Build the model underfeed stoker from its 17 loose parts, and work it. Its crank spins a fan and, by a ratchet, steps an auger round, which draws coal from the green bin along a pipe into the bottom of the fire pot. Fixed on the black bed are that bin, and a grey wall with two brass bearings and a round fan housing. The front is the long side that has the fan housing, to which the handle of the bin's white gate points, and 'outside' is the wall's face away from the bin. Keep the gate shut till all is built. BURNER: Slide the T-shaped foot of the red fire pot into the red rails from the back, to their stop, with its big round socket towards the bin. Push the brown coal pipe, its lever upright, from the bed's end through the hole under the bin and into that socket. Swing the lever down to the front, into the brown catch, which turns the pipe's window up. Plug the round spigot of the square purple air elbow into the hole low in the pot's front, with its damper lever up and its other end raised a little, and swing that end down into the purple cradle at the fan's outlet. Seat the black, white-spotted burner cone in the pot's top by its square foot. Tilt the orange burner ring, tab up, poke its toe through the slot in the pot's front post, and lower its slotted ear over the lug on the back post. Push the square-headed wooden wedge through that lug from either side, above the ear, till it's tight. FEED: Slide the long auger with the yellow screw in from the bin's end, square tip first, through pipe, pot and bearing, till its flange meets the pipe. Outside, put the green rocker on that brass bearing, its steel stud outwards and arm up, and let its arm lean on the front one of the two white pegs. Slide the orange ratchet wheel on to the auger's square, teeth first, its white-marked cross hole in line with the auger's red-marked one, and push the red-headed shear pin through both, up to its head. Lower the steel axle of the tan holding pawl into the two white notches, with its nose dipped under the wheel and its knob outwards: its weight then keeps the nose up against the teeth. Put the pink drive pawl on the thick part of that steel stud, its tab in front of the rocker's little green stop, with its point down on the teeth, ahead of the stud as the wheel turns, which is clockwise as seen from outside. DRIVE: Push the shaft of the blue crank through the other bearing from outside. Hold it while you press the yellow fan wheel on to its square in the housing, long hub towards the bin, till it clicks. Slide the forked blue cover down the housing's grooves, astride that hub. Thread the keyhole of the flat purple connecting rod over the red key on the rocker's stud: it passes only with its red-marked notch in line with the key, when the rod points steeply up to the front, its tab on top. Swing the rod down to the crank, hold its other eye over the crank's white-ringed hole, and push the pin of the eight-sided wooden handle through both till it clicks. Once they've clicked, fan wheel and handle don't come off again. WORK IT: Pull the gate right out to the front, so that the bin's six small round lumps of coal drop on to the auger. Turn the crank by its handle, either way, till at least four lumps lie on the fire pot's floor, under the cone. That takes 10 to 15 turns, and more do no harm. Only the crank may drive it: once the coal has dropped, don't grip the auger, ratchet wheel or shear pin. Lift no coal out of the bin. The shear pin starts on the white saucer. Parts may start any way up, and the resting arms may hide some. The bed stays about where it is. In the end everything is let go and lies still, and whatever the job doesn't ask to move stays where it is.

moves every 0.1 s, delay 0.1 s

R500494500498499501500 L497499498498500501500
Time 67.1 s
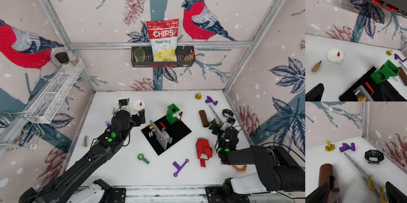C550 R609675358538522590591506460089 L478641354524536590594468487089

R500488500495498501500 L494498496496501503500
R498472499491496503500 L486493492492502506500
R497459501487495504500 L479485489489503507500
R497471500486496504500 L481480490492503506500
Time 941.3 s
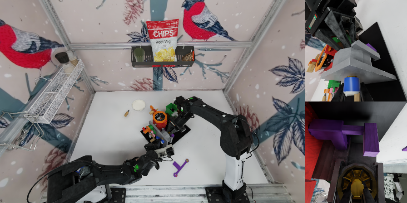C550 R520675334443572460563508423015 L510676326546535582541574446022

L497501499
L497501499
L497501499
L497501499
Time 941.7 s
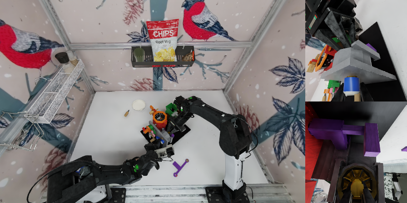C550 R520675334443572460564508424015 L510676326546535582541574446022

L497501499
L497501499
L497501499
L497501499
L497501499
L496501498
L496501498
L495501497
L493501496
L493501495
L492501495
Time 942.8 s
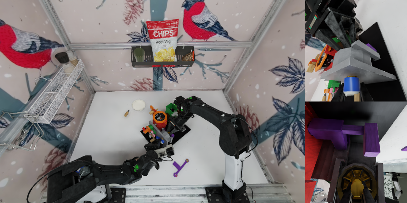C550 R520675334443571459564508424015 L510676326546535582541574446022

L492501495
L493501495
L493501495
L493501495
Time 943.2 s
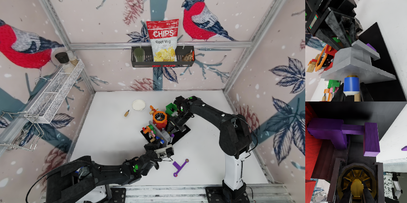C550 R520675334443571459564508424015 L509676326546535582541574446022

L493501495
L493501495
L493501496
L493501496
L493501495
L493501495
L493501496
L493502496
L493502495
R500500500500500500514 L494501496
R500500500500500500514 L495501497
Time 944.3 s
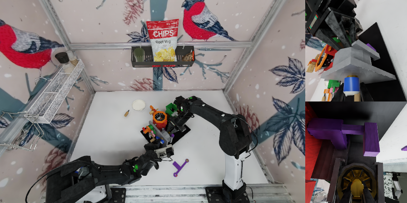C550 R520675334443571459564507423015 L509676326546535581541573446022

R500500500500500500512 L497501498
R499500502 L499501500
R498500504 L500501501
R498500504 L501501501
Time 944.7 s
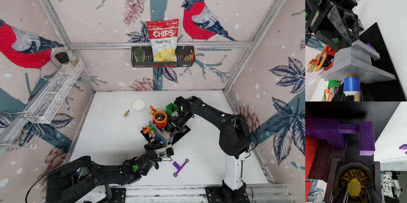C550 R520675333444571458564505423027 L509676326546535581541573446022

R498501504
R498500504
R498501504
R498500504
R498500504
R498501504
R498500504
R498500504
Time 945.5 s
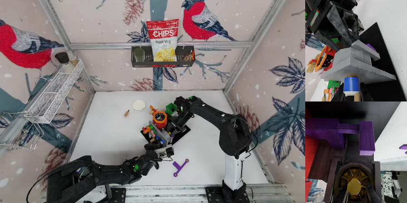C550 R520675333444571458564505423027 L510676326546535582541574446022

R498501504
R498500504
R498500504
R498501504
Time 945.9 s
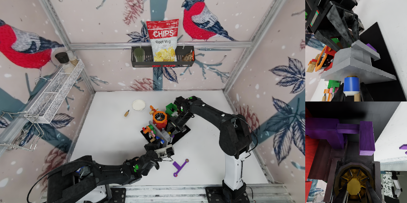C550 R520675333444571458564505423027 L510676326546535582541574446022

R498501504
R500498505 L500500501497499497490
R502495506 L500500501493500495490
R508488510 L500499501487500490490
R512484513 L500499501484501488490
R512486511 L500500501485501489490
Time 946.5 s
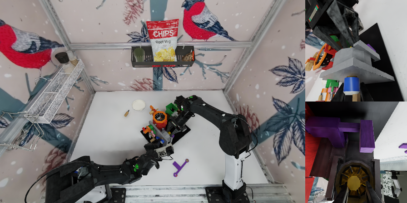C550 R521673335443571458564506423027 L510676326547537580545568442022

R512488508 L500500501486501489490
R510490504 L500500500487501490490
R509490505 L500500500487502490490
R509491505 L500500500489501491490
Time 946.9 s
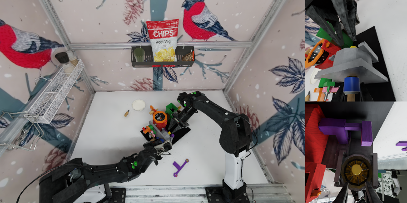C550 R524669337443571459564507423027 L510675325550542575551556435022

R508493505 L500500500490501493490
R507494505 L500500500488501491490
R507495505 L500500500485502489490
R506496505 L500500500485502488490
